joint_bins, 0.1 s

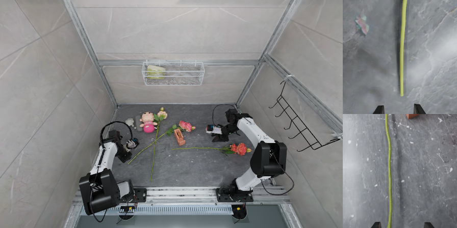R joints 1 95 76 -68 -29 -85, 300 -219 141, 3 50 -87, 100 -7 0, 40. L joints 17 72 45 -59 8 57, 202 342 75, 12 -12 -99, -66 -75 1, 30. Camera -126 62 889, 65 0 -76, 0 -100 0

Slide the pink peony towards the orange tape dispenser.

128 128 128 128 128 128 108 127 128 126 131 128 126 77
